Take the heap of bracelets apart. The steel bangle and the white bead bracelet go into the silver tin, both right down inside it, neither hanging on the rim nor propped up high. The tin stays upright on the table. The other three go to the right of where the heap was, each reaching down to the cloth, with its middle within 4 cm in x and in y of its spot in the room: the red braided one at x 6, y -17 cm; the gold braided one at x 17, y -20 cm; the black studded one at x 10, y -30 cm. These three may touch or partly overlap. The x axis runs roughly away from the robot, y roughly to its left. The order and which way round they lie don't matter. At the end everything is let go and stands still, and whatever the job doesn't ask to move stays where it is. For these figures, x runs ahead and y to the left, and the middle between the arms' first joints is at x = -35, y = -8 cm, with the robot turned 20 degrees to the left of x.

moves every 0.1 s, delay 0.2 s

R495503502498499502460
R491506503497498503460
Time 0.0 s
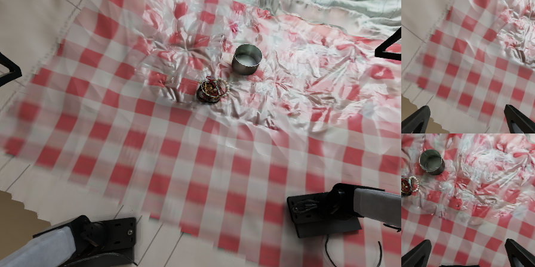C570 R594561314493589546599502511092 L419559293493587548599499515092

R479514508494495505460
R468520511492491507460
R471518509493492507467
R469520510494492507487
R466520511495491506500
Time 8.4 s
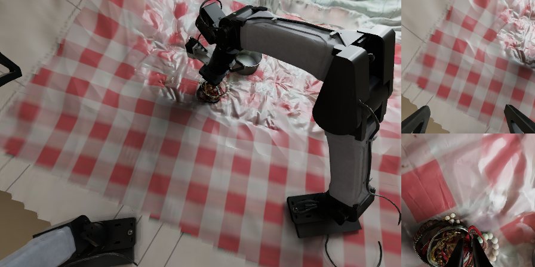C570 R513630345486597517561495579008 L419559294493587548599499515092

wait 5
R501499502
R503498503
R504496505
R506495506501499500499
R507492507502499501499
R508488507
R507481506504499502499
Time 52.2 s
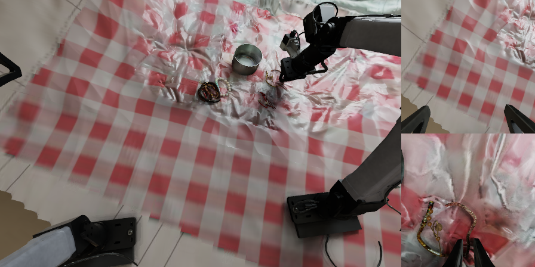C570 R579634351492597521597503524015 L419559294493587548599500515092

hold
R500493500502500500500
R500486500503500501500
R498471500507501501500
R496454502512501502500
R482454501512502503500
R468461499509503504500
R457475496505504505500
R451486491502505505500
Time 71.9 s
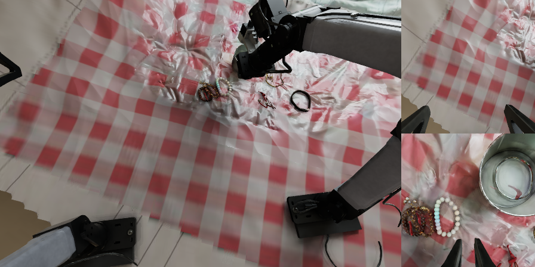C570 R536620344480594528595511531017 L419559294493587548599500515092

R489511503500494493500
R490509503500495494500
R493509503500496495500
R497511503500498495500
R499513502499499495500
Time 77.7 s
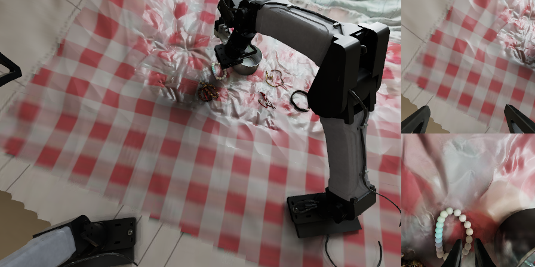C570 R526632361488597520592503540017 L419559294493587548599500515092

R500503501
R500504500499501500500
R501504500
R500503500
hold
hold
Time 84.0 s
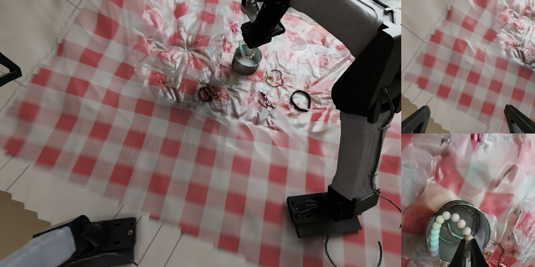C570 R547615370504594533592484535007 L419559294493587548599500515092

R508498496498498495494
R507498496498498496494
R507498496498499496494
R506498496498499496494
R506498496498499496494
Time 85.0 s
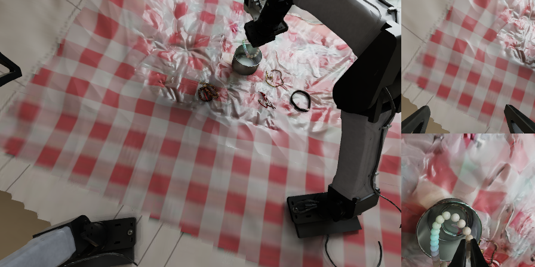C570 R550614371507594533591481536007 L419559294493587548599500515092

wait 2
R500506499499500500494
R500512499498500499494
R500523498495500499494
R500531498494500498494
R500532498493500498494
R499528499494500498494
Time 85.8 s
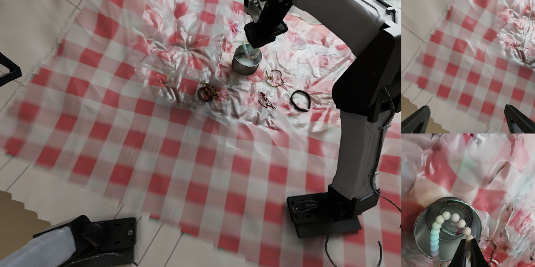C570 R550616370508595532591480537007 L419559294493587548599500515092

R498521500496500499494
R497515502
R497511501498500500494
R497510502
R497512502
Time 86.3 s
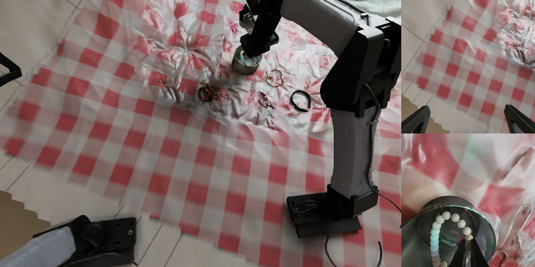C570 R551626369511596525590480538007 L419559294493587548599500515092

R497512500498500500494
R497510501
R497511501498500500494
R497509501
R497506501
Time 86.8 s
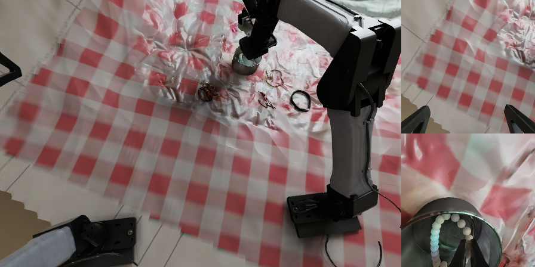C570 R551629369511597523590480539007 L419559294493587548599500515092

R497504500
R497504500
R497503500
R497503500
R497503500
R497503500
R498502500
hold
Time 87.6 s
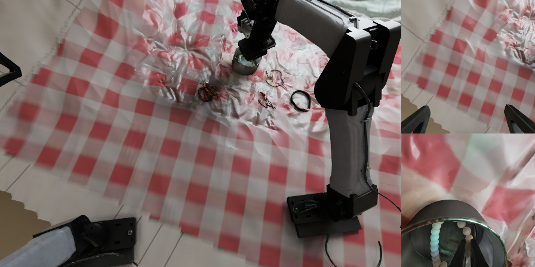C570 R551630370512597523590480539007 L419559294493587548599500515092

hold
hold
R499500500499500501514
R499501500499500501509
R499501499499500501506
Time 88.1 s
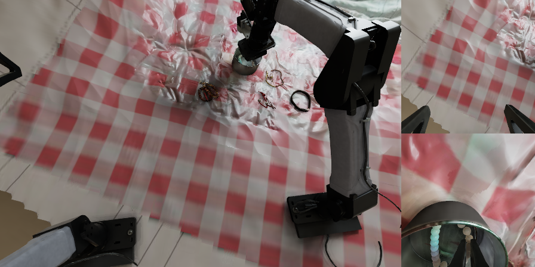C570 R551631370512597523590480539007 L419559294493587548599500515092

R499502497
R499502497
R499502497
R499502497
R500501498
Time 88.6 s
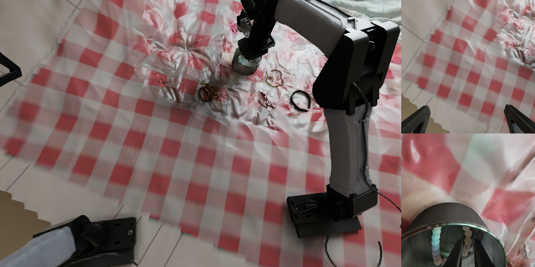C570 R550630370512597523590480539015 L419559294493587548599500515092

R500501499
R500496499501500500500
R500490499
R500478499504500501500
R501465499506500502500
R502447497510501503500
R502427497514501505500
R505421485516501505500
R509426474517501506500
R509446472514501505500
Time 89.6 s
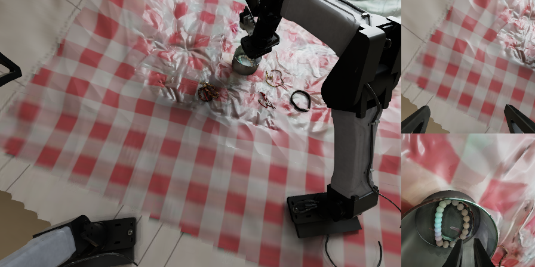C570 R552623367511596524590480539015 L419559294493587548599500515092

R504460485514501505500
R498471498514501504500
R497478501512501504500
R497477501511501503500
R497474504512501503500
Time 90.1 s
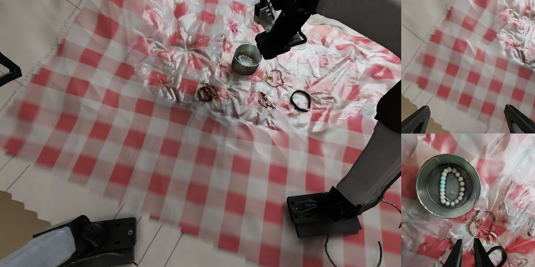C570 R556611355508595530591480538015 L419559294493587548599500515092

R498471504512501504500
R498472502512501504500
R499473501512501503500
R499474501511501503500
R497475504511501503500
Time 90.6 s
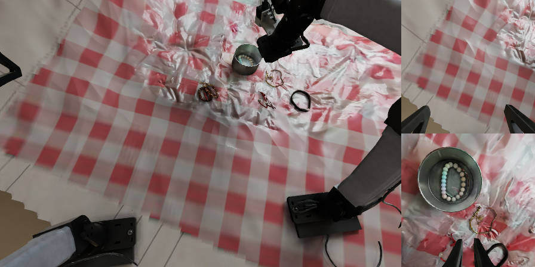C570 R556610352508595531591481538015 L419559294493587548599500515092

R497476507511501503500
R496478508510501503500
R497478508510501503500
R497477507510501503500
R497478507510501503500
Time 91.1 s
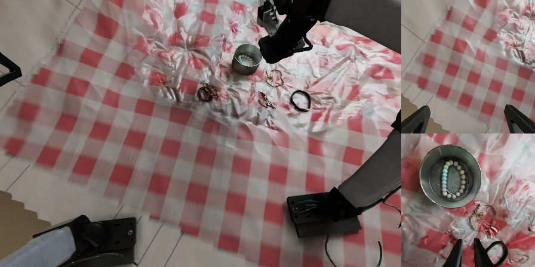C570 R557609351507594532591481537015 L419559294493587548599500515092

R497479507509501502500
R498486506506501501500
R500495504503501500500
R502500503
R502501502
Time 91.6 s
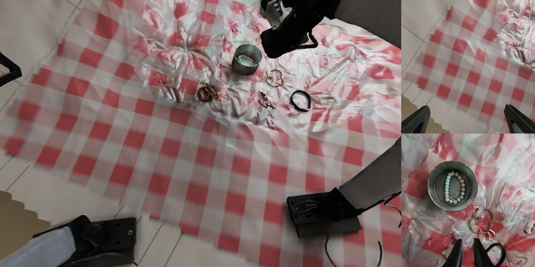C570 R555603352504592539591481536015 L419559294493587548599500515092

R502501501
R502502500
R501502500
hold
R501502500
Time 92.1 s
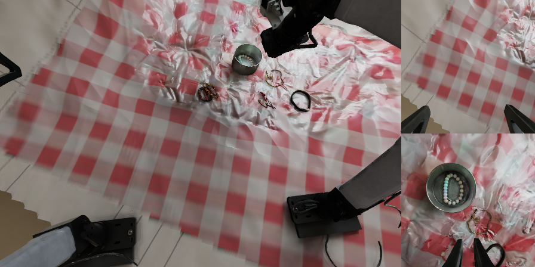C570 R556603353505591540592480535015 L419559294493587548599500515092

hold
hold
hold
hold
hold
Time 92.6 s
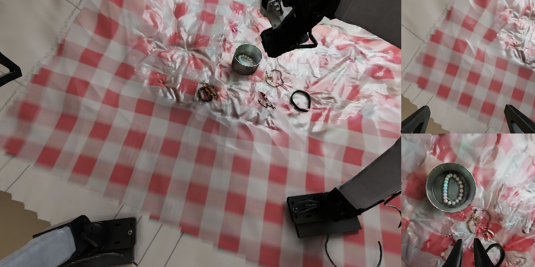C570 R556603353505591540592480535015 L419559294493587548599500515092

hold
hold
hold
hold
hold
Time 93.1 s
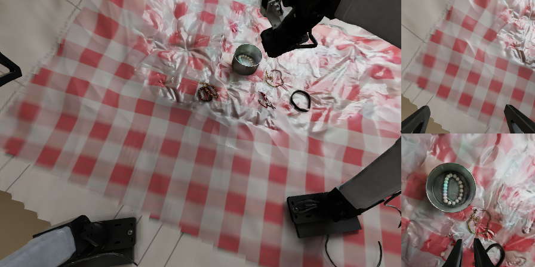C570 R556603353505591540592480535015 L419559294493587548599500515092

hold
hold
hold
